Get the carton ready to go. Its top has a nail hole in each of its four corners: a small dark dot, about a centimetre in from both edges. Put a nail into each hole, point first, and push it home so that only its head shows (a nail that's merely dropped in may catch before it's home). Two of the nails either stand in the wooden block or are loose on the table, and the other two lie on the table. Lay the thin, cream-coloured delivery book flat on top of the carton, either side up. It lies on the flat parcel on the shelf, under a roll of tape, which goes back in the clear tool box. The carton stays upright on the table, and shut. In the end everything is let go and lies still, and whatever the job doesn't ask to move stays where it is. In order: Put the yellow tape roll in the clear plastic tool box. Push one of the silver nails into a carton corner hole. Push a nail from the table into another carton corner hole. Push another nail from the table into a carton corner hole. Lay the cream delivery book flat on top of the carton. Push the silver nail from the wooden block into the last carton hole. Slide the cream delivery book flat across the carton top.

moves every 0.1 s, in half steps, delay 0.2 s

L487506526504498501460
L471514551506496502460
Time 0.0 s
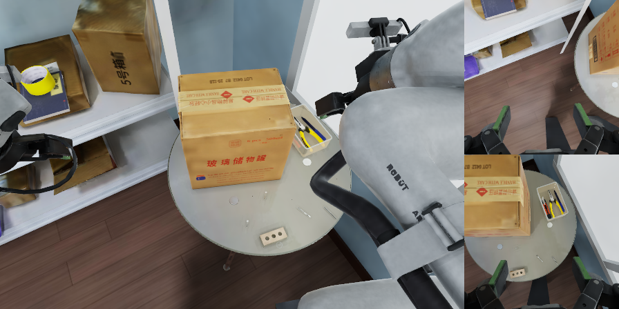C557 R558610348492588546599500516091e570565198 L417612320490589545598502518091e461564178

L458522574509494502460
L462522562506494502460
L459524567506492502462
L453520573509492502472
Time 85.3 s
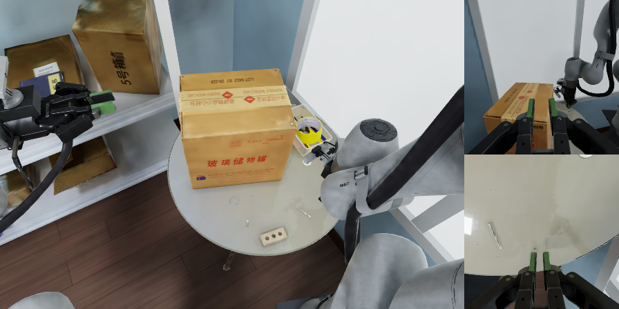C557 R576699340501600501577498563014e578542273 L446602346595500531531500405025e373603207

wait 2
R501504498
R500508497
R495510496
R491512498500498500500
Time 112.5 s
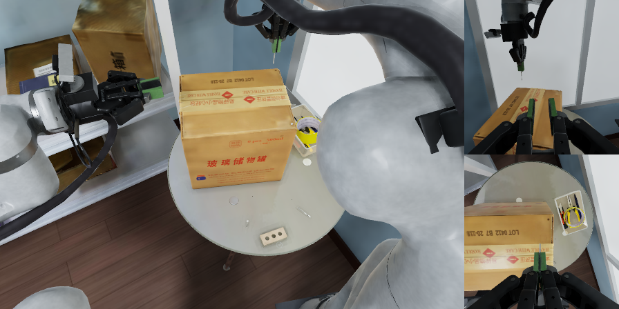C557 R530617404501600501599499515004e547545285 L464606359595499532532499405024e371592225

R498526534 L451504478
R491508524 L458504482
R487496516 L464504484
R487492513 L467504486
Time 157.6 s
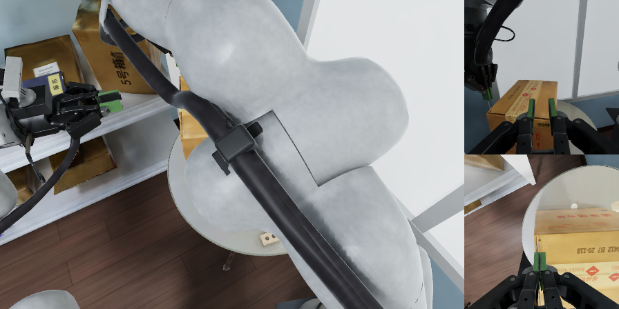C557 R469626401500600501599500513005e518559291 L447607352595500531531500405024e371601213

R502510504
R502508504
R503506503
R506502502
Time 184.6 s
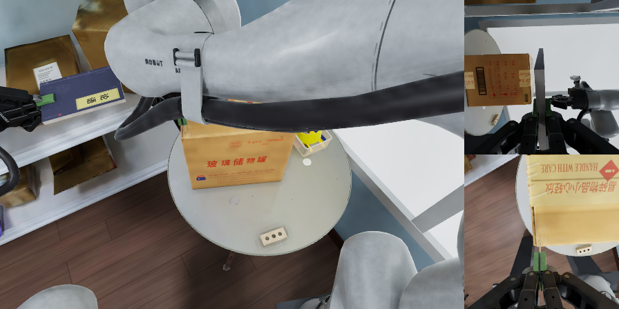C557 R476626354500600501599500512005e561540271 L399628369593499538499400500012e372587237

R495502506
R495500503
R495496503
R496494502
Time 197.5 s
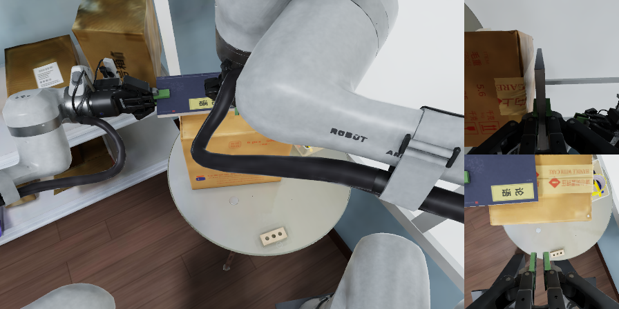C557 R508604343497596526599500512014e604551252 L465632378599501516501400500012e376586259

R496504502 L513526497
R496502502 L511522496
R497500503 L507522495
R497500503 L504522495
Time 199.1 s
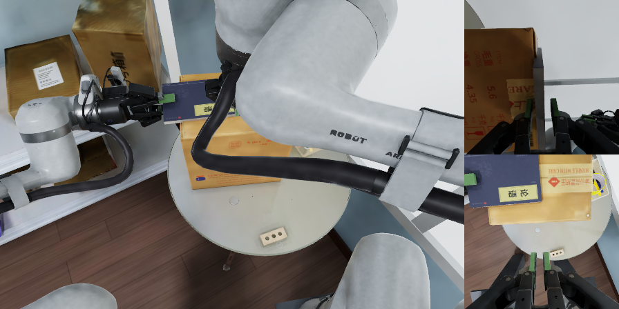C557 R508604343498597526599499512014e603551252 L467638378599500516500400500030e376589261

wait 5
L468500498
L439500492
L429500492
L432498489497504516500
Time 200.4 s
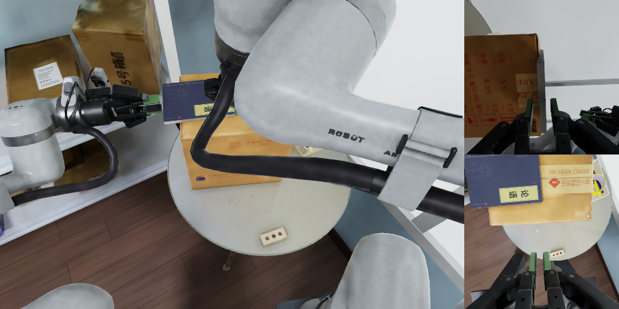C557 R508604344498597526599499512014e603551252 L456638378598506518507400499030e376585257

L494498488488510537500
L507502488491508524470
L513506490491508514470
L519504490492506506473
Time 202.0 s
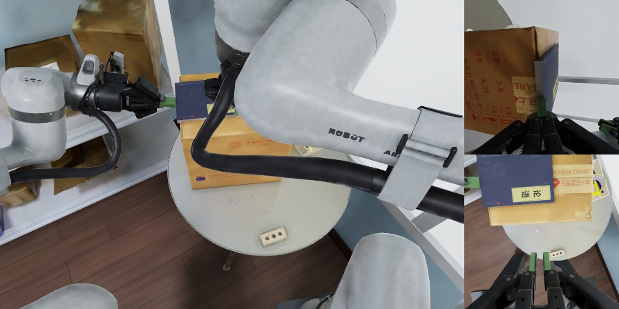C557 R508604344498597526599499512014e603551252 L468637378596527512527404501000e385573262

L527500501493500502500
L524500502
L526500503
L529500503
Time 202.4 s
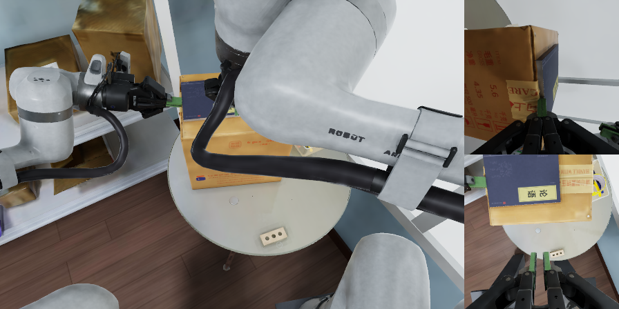C557 R508604344498597526599499513014e603551252 L471637379596527512527404502000e386573263

L532502502
L532502502
L526504500
L521504499
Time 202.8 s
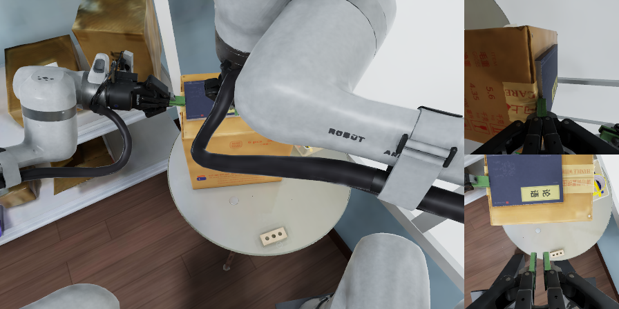C557 R508604344498597526599499513014e603551252 L473637379596527512527404502000e386573263

L517506498
L514506499
L514506499
L513506497
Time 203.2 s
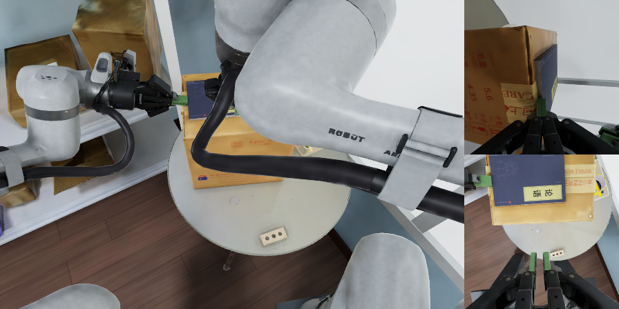C557 R508604344498597526599499513014e603551252 L475637379596527512527404502000e387573264

L508506496
L503506497
L500506497
L497506497
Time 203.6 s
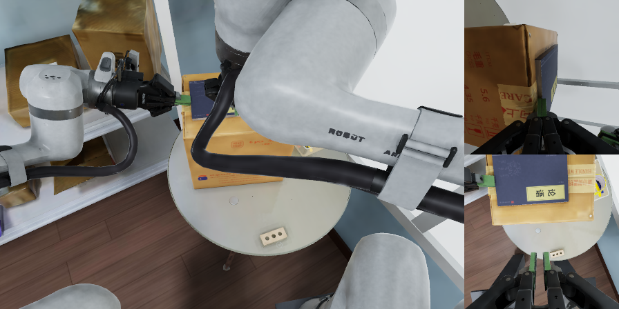C557 R508604344498597526599499513014e603551252 L476637379596527512527404504000e387573265

L497506497
L497506497
L497506497
L497506497
L497506497
L497506497
L497506497
L464486494502500501530
L431466490502500501530
L406438485502500501528
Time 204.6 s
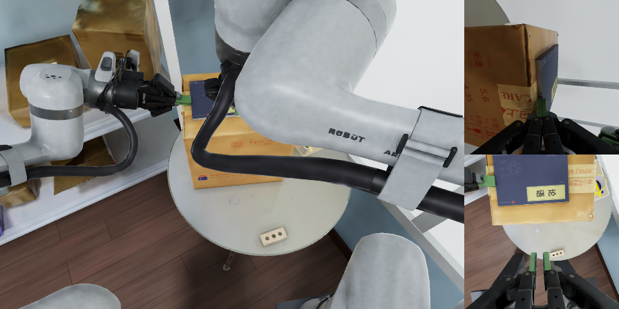C557 R508604344498597526599499513014e603551252 L476636379595528512527404504003e387572263

L387418483500500500518
L389392484500500497508
L401374489
L408368492
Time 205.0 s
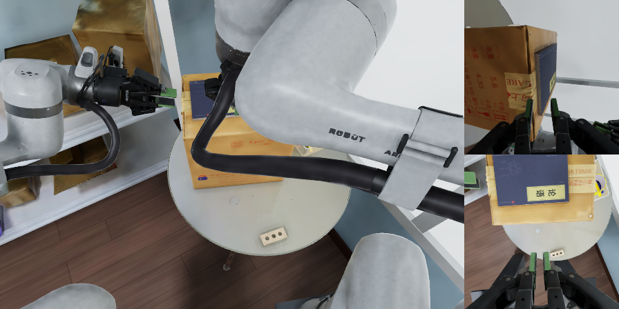C557 R508604344497597526599499513014e603551252 L463630377595530513529405505030e387569257

L411368492
L437398495503504497500
L460428496504504495500
L481450495502504494500
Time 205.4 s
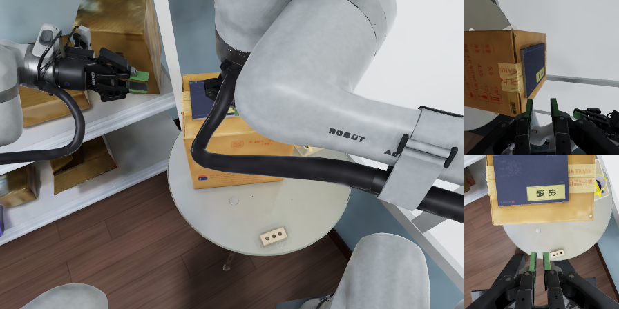C557 R508604344497597526599499513014e603551252 L451616376594531513530405506030e388566251

L491460495503506493500
L493462497503504493500
L491462498503504493500
L490464500503504493500
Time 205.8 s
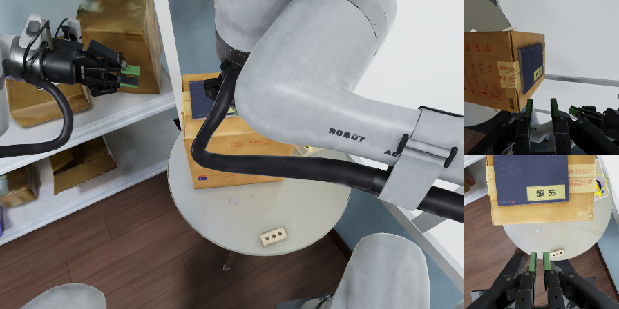C557 R508604344497597526599499513014e603551252 L450614376594531513531405506030e389565250

L492472501502502494500
L494482501502500494500
L500490500
L503494500
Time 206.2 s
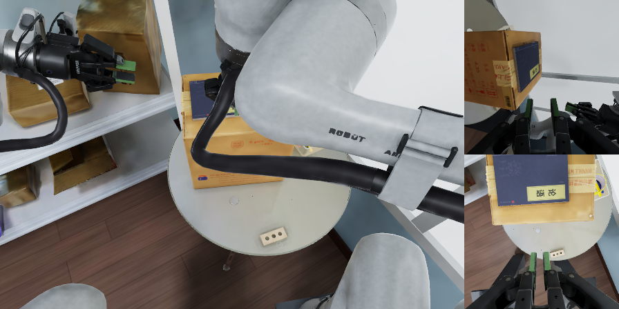C557 R508604344497597526599499513014e603551252 L448610376595530512530405504030e389565250

L503496500
hold
hold
hold
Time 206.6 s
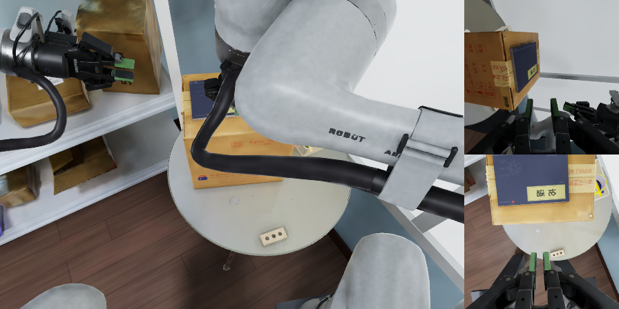C557 R508604344497597526599499513014e603551252 L448610376595528512528404503030e388566250

L503502500
L503504500
L501504498
L501506498
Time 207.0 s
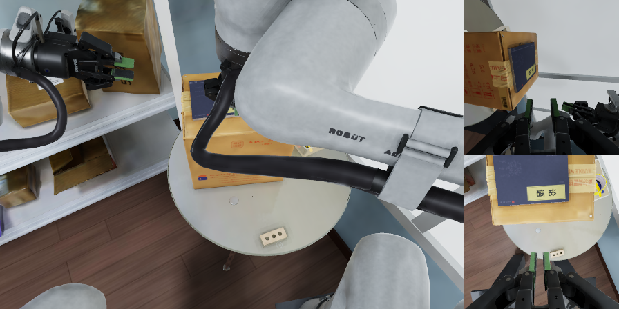C557 R508604344497597526599499513014e603551252 L449609376595528512527404503030e388566250

L501504498
L500504500
hold
hold
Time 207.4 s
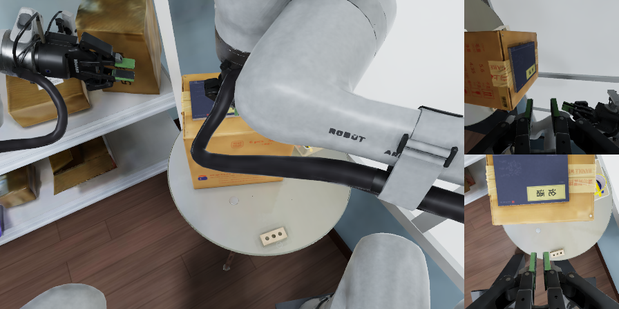C557 R508604344497597526599499513014e603551252 L449610375595528512527404504030e388566250

hold
hold
hold
hold
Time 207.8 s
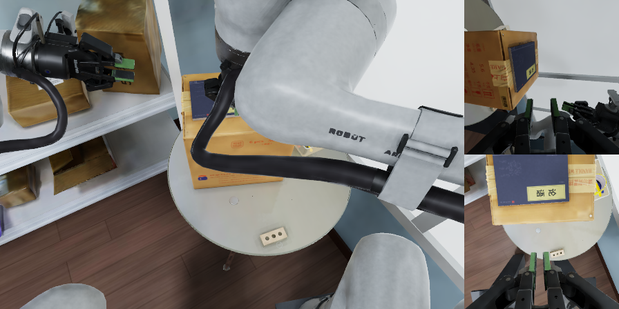C557 R508604344497597526599499513014e603551252 L449610375595528512527404504030e388566250

hold
hold
hold
hold
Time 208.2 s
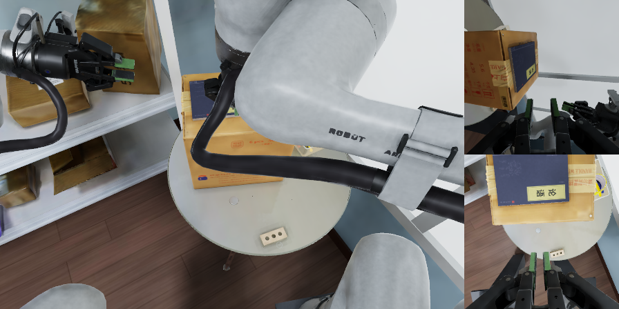C557 R508604344497597526599499513014e603551252 L449610375595528512527404504030e388566250

done
